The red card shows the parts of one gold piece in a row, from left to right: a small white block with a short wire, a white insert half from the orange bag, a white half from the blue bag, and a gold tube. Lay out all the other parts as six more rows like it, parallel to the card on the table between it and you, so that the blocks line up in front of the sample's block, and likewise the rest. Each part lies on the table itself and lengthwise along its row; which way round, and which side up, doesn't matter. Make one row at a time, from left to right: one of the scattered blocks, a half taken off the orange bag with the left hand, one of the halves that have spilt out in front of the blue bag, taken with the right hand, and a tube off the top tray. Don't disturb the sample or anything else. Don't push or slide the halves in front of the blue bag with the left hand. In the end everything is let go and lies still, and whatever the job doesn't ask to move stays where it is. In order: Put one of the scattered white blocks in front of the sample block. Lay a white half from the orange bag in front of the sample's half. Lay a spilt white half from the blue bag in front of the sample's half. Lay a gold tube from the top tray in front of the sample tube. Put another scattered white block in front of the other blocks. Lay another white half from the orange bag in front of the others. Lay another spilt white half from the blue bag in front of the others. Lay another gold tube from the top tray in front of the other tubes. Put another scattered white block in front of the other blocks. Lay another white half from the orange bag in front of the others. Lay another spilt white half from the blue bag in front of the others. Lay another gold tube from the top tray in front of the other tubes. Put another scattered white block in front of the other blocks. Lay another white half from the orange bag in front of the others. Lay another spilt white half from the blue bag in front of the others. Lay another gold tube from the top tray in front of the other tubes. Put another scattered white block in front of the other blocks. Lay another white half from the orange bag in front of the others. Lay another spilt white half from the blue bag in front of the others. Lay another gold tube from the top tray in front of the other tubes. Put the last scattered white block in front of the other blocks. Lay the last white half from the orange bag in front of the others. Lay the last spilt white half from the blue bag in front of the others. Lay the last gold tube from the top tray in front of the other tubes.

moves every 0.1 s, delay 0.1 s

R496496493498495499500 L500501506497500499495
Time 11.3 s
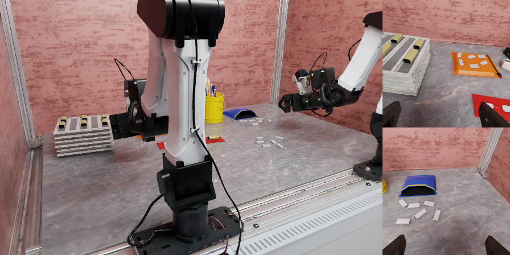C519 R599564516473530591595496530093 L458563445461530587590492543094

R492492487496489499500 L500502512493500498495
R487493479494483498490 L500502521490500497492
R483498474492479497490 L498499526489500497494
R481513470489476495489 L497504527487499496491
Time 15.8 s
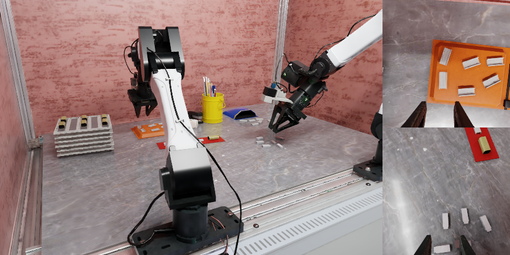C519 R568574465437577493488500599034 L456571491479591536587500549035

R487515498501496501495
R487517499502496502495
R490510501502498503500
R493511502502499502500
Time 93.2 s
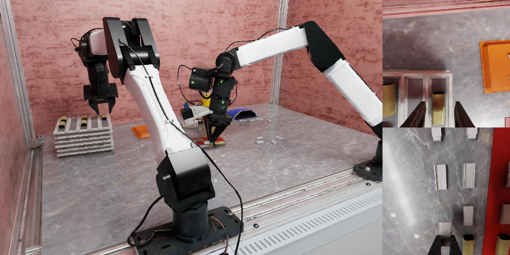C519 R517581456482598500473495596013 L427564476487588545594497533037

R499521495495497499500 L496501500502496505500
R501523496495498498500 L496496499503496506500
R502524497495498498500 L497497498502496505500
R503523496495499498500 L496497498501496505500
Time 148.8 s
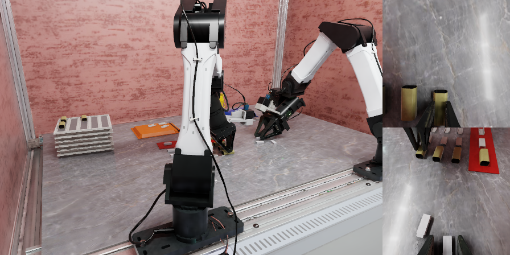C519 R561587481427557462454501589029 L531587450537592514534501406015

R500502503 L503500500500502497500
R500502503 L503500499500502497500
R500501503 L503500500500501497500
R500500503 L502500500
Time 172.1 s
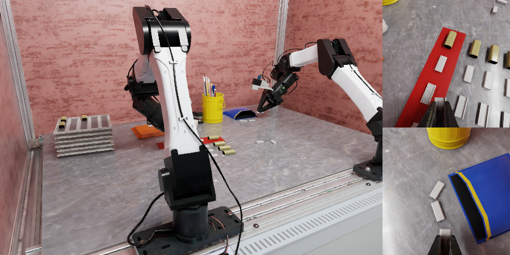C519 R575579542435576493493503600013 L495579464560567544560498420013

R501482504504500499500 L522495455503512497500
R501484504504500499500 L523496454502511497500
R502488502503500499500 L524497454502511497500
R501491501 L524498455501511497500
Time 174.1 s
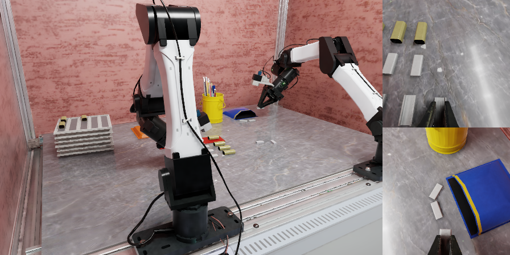C519 R575575543436576496494500600013 L509588432570566526534502406013

L503501499499500497500
L504501496498500496500
L504501496498500496500
L504501496498500496500
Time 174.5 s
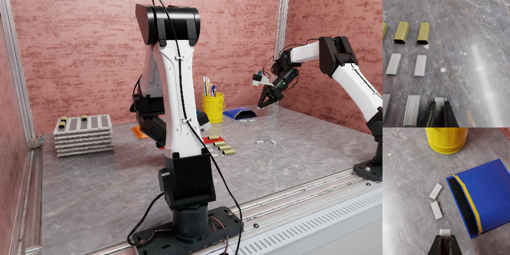C519 R575575543436576496494500600013 L508588433570566527533502406013

L504500496498500497500
L503500496
L502500496
L502500497
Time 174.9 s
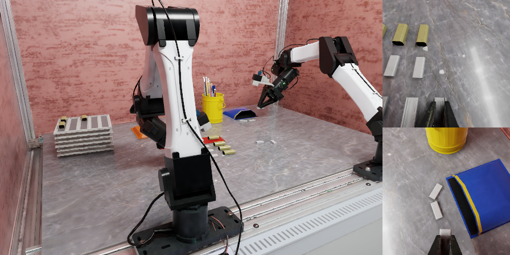C519 R575575543436576496494500600013 L509588433572565526533501406013

L501501497
L501501498
hold
hold
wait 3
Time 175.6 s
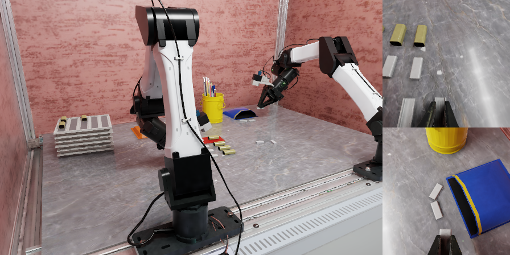C519 R575575543436576496494500600013 L510588432573564525533500406013

hold
R496492493 L500499500500500501521
R491483486500499500500 L500499500500500501521
R487483476500498500500 L499487500500500501514
R482483468 L499475500
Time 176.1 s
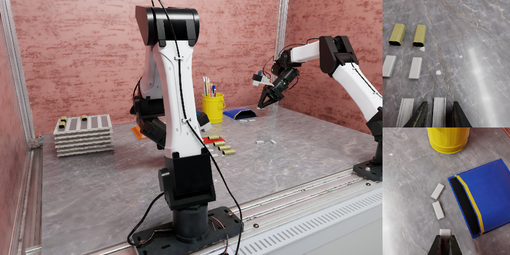C519 R575574541436577495493501600013 L510588432573564525533499406032

R479490464501498500500 L491466505501496502500
R479498466 L482459512502491503500
R480505470502499501500 L471463517502486504500
R481509471 L464470518500483504500
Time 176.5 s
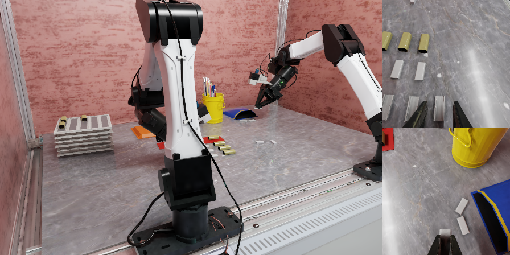C519 R569572529436577491489502599013 L508580432572564528537499407033

R481507472502500501500 L461477519499481505500
R481504471503500501500 L459480520499481505500
R480499472503500501500 L457480521499481506500
R480498472503500500500 L455479523500481507500
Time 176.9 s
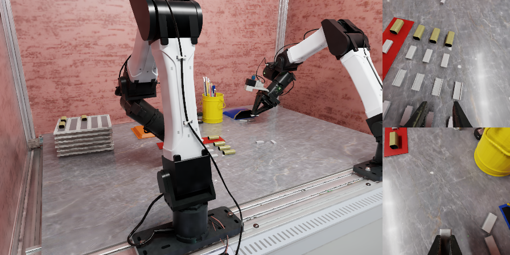C519 R563576517436576489486503599013 L498575436565566538553496415033

R480497471 L454479524501480507500
R481498470502500500500 L455479523500480507500
R483498469 L453480524501480507500
R483497470502501500500 L452478525501480508500
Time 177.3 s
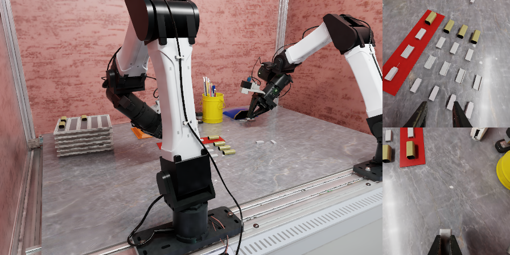C519 R557576507437576488483502598013 L486572441556568547568494427033

R483498469502501500500 L451479525501479508500
R482497469 L450481525500479507500
R482498469501501500500 L450482525500479507500
R482498470501501500500 L449483525500478506500
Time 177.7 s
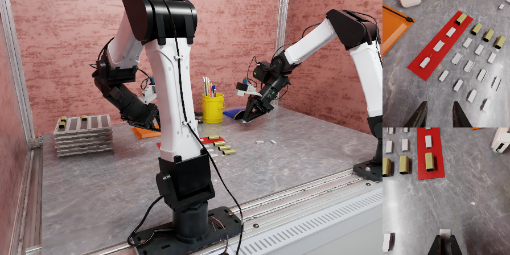C519 R551576495437577486480501598013 L474567446544571555580495441033

R483499470 L449485524499478506500
R483499469501501500500 L448485524499478506500
R483499469 L447484525499478506500
R483498470502501501500 L447483524499478506500
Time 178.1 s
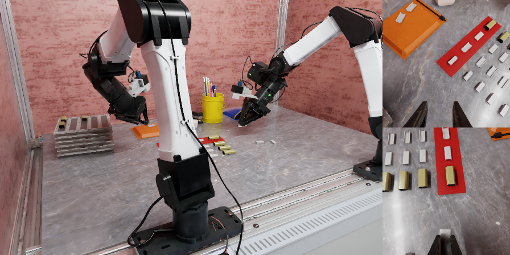C519 R545576484438577484477502597013 L463564451532574559590495457033

R483499469 L447482523499478506500
R483499470502502501500 L447482522499477506500
R482498470501502501500 L447482521499477506500
R482498471501502501500 L447483520498477505500
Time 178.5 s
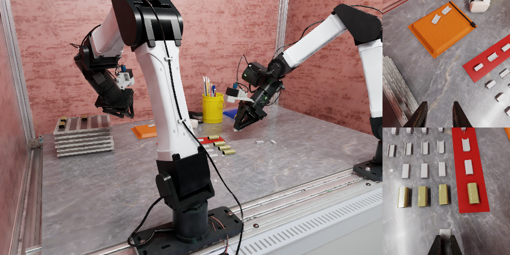C519 R539576472438577483475501597013 L450561457519576562597496475033

R482498470 L447483520498477505500
R482498470502502501500 L446483520498477504500
R482498469 L446484519498476504500
R481498470502502502500 L446484519498476504500
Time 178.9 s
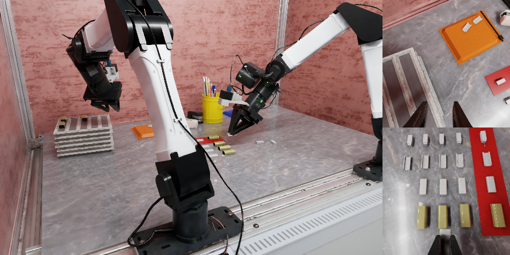C519 R533576461439577481472501596013 L437557463506578562600497494033

R482499470501502502500 L446486518497476504500
R481499471 L445487518497476503500
R481501471501502501500 L445492517497476503505
R481504471 L445497515497476503505
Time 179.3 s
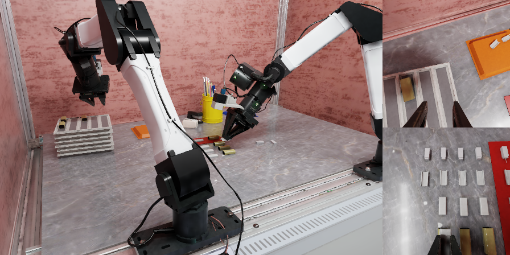C519 R527576449439577480469501595013 L424554471494580560599498513034

R481510473501502501500 L454509510497477502500
R481514477501503501500 L462516508497479502500
R486514487501503501500 L473513503497484502500
R488518492501503501500 L478508503499487504500
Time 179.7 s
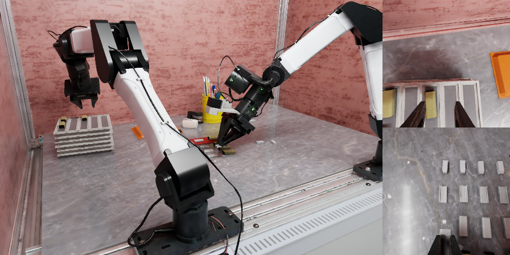C519 R522577439440577478467501594013 L413559474485583554595497531037

R489518495501503501500 L483502503501490505500
R490518495501503501500 L485499504502491506500
R494519496 L485499505503493506500
R496518499 L485496506504495508500
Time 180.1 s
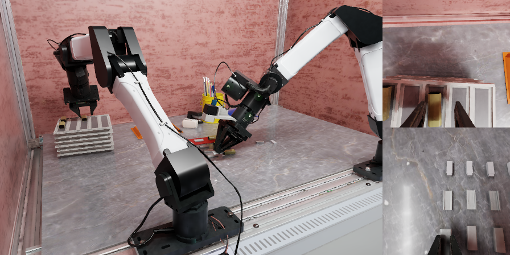C519 R520581436440577478467501595013 L412565473484585549592496538037

R498517501501502501500 L484493507505496508500
R501518502 L488491505505496508500
R503518502 L491493501503496507500
R503516503 L494494498502497506500
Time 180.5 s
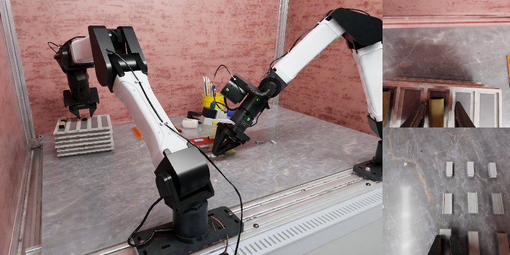C519 R519583436439576479468500595013 L411566474482584551592497539037

R504516504 L495495495501496505500
R504516504 L496496494501496505500
R504514503 L496496494500496504500
R504513502 L495495495499496503500
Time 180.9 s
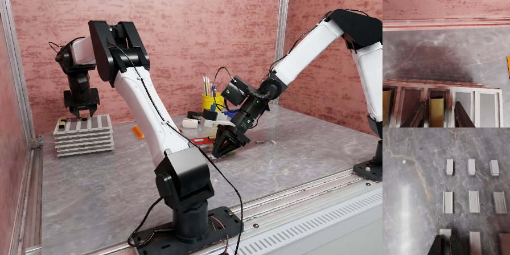C519 R519584436439576479468500595013 L411567474479582553592498539037

R503512502 L495495496498496503500
R503512503 L496496495498497503500
R503512503 L495496495498496503500
R503510502 L496496496499497502500
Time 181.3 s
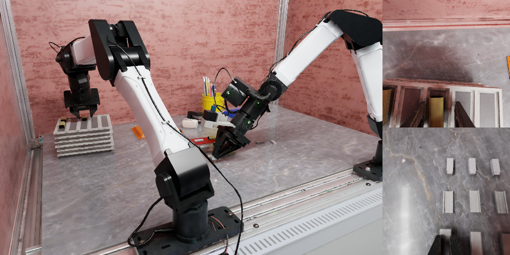C519 R519585436439576479468500595013 L411567474479582554592498539037

R502506503 L496496496499497502500
R500501503 L497496497
R499500503 L498496499
L499495500
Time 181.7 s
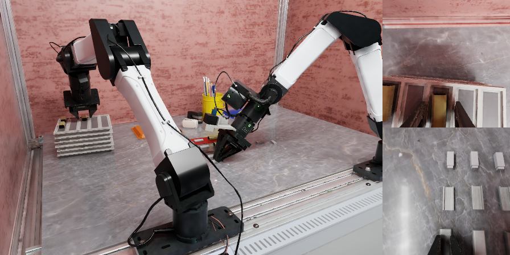C519 R520587436439576479468500595013 L410567473477583551591500541037

L499495502
L500494503
L500494503
L499494503
L499494502
L499495503
L499495503
L499495502
L498495502
L499495502
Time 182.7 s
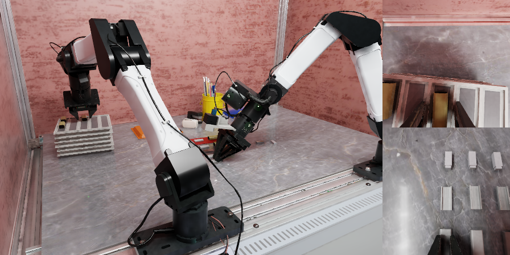C519 R520587437438576480468499595013 L410567472477583551591500542037

L499497502
L499498502
L499498502
L499499502
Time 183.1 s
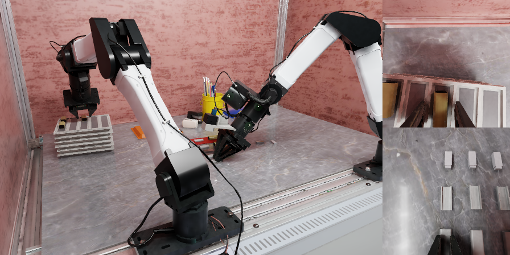C519 R520587437438576480469499595013 L410566472476583551591500542037

L499499502
hold
hold
hold
R501499499500500500519
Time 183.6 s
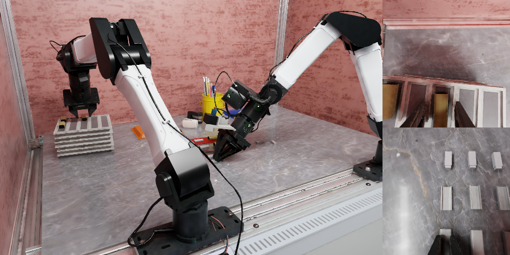C519 R520587437438576480469500595013 L410566473476582551591500542037

R501498499500500500519
R501487500500500500513
R500475500
R504468503500506500500
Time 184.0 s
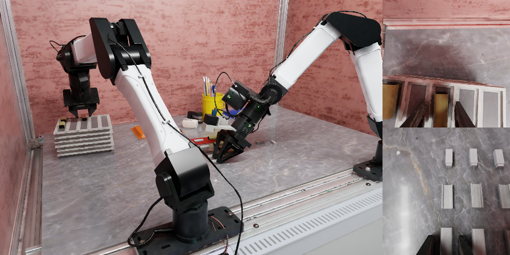C519 R521588436440577480469500595031 L410566473476582551591501542037

R506462506501512500500
R510462513502518500500
R516470516502522499500
R523483519502525496500
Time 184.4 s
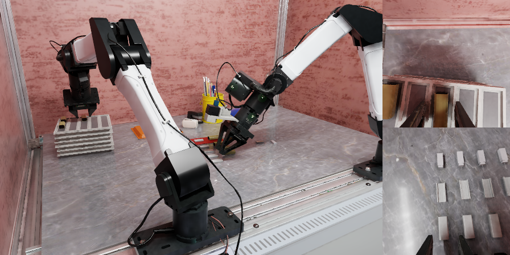C519 R523580439439578487480501598031 L410566473476582551591501542037

R526490521501526495500
R526491522501527496500
R525489522501527497500
R524487522501527498500
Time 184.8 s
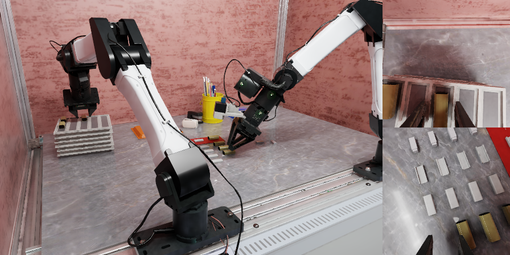C519 R532580444444583502504501600031 L410566473476582551591501542037

R523487523501527498500
R524488524501528498500
R526490524500528498500
R527491523500528497500
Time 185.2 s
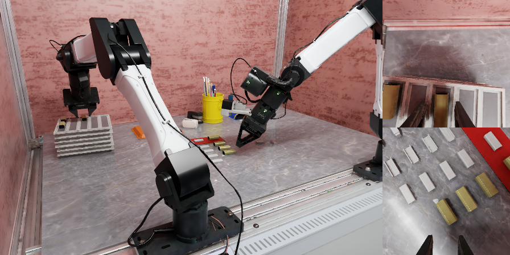C519 R541580450451586516532501595031 L410565473476582552591501542037

R527491523500528497500
R527491523500527498500
R528491523499527498500
R530491523499527498500
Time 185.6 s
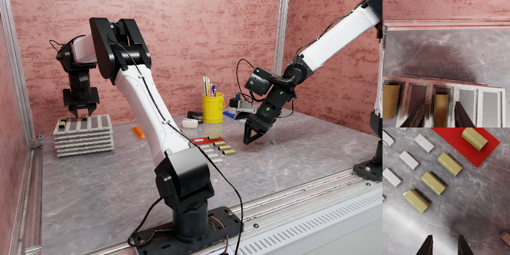C519 R548580456460588525553500585031 L410565473476582552591501542037

R530491522499527498500
R531491521499527498500 L500502500500500500472
R532492521499527498500 L500503500500500500472
R533493521498527498500 L500503500500500500485
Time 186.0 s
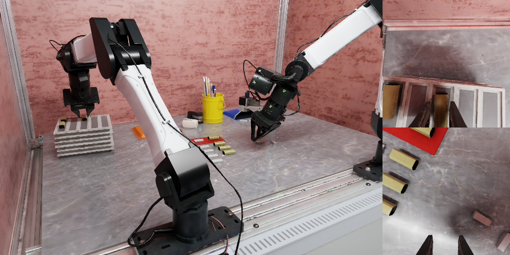C519 R556580462471591531573501568031 L410565473476582552591501542020

R533493521498527498500 L500503500500500500494
R533494520498527498500 L501503499499500500494
R533494520498526498500 L501503499499500499495
R531496519499524499500 L501496498499500499504
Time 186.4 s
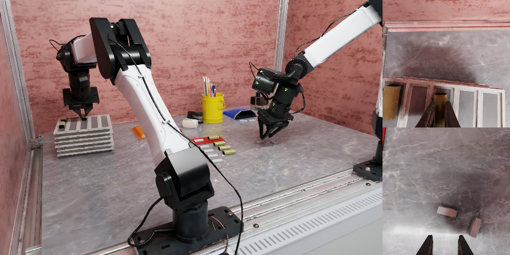C519 R566582468483593532589500546031 L410565473475582552591501542015

R530497519499523499500 L501488498
R522501514500517499500 L501479499
R516504509501512499500 L501474499
R510505505501507499500 L502482498
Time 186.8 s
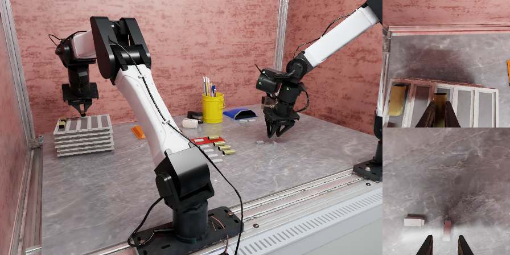C519 R574583473491594532597501525031 L409559474474580553591501542015

R506506503502504499500 L505494495496500497500
R502506504502503500500 L506502494495500496500
R500506504503502500500 L505505495495500496500
R499503504503501500500 L503508496496500496500
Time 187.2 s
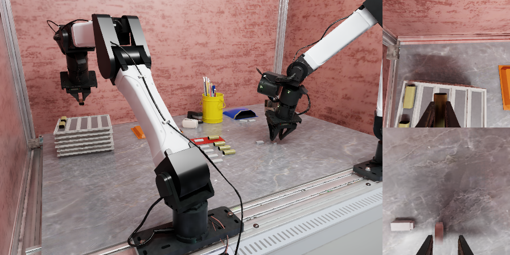C519 R576586473493595531598500521031 L409551474473579555591502542015

R497501504503501500500 L502511496496500497500
R495501502503500500500 L503513497496500497500
R493501501503500500500 L503512498496500497500
R492501501503500500500 L502511498496500497500
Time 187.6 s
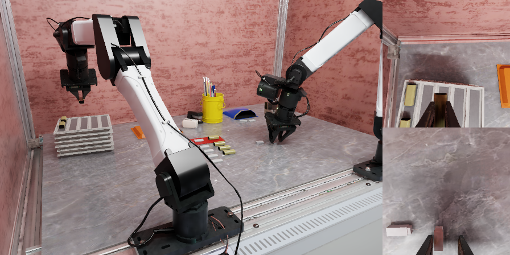C519 R576588473494595531598500520031 L410550473474580554591502542015

R492499501504499500500 L501510498497500497500
R493498501503499500500 L501511498497500497500
R493498501503499501500 L501512498497500497500
R493498501 L502512498497500498500
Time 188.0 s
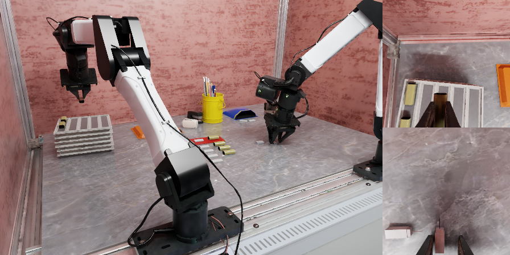C519 R575588473495595532598499519031 L410550473474580554591501542015

R494498501 L501511499497500498500
R495498501 L501511499497500498500
R496498501 L501510499497500498500
R497499502 L501505498
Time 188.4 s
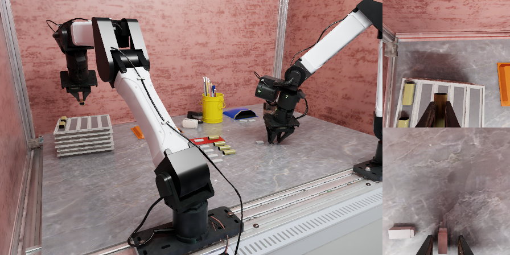C519 R574588473494594533598500519031 L410552473476582552591501542015

R498499502
R499499502 L499495500
R499499501 L499495501
L499495501
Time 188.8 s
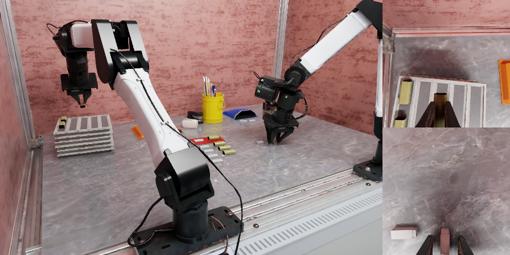C519 R574588473493594534598500520031 L410554473477583551591500542015

hold
hold
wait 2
L508490498500504500500
L516479496500508500500
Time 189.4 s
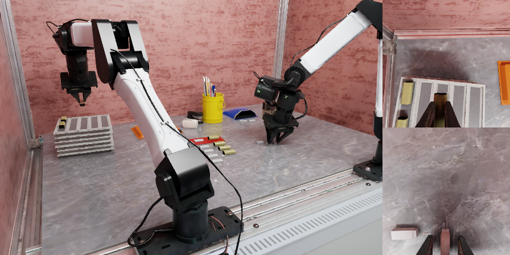C519 R574588473493594534598500520031 L410553473476583551591500541015

L528482493501512500500
L538485492502515501500
L545495490503516501500
L544495497506517503500
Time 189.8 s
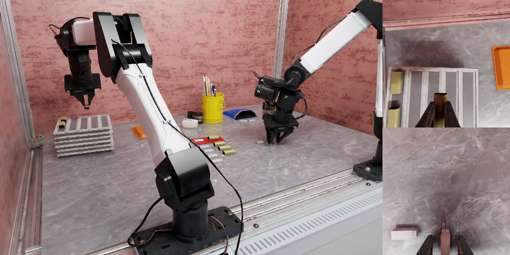C519 R574588473493594534598500520031 L417555468484586549594499533015

L529490504508513504500
L527492505508514504500
L530494503508515504500
L526493500507512503500
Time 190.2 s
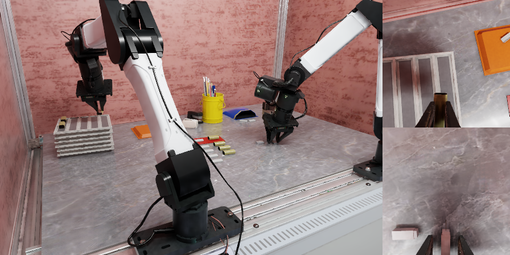C519 R574588473493594534598500520031 L428559466491586550598499520015

L530490500507513503500
L532489501508514503500
L540491497507516502500
L545492496507517502500
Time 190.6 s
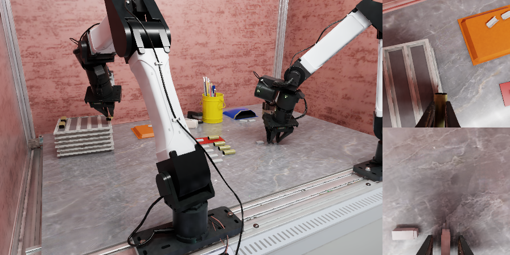C519 R573588473493594534598500520031 L438563464498586552600499507015

L545491497507518502500
L544490496507518502500
L543491495507518501500
L544492494506518501500
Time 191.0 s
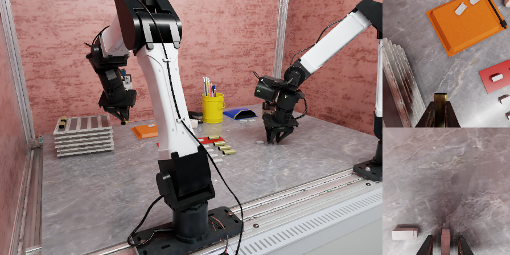C519 R573588473493594534598500520031 L450565462505585552600499492015

L546494493506518500500
L546494493506518500500
L546495492505518500500
L546495492505518500500
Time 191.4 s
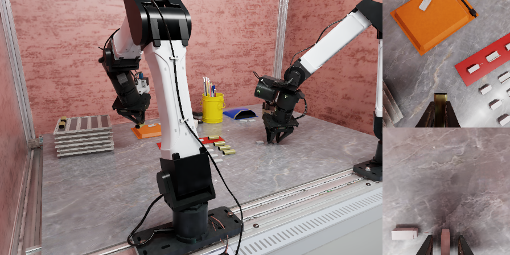C519 R574588473493594534598500520031 L462567459514585551597498475015

L546495491505518500500
L546496490505517499500
L546497490505517499500
L546497490505517499500
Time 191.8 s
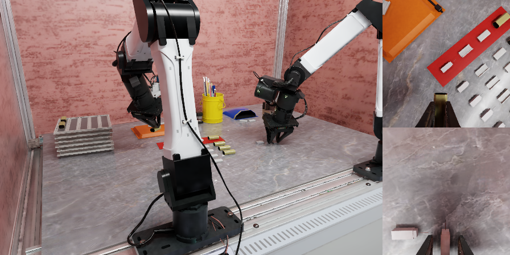C519 R574588473493594534598500520031 L475569456523585548591499459015

L546498490505517499500
L546498489505517498500
L545498489504517498500
L545498488504517498500
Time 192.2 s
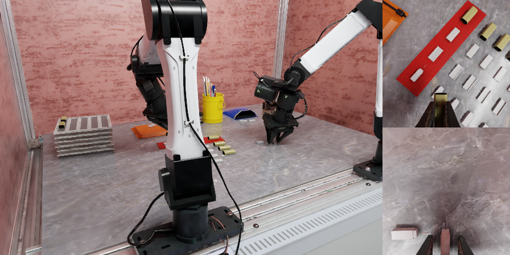C519 R574588473493594534598500520031 L490572453531584543582499443015

L546498487504517498500
L547499485504517498500
L547499485504517497500
L546499485504516497500
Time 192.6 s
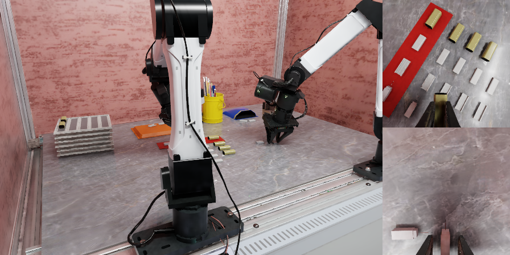C519 R574588473493594534598500520031 L502574450537584538573499431015

L546499484503516497500
L546499483503516497500
L546500483503516497500
L546501482503516497500
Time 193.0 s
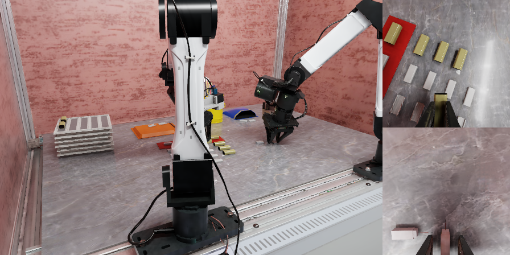C519 R574588473493594534598500520031 L515576446544584532560499420015

L545503482503516497500
L543504484503515497500
L530501488502511496500
L525504490502510496500
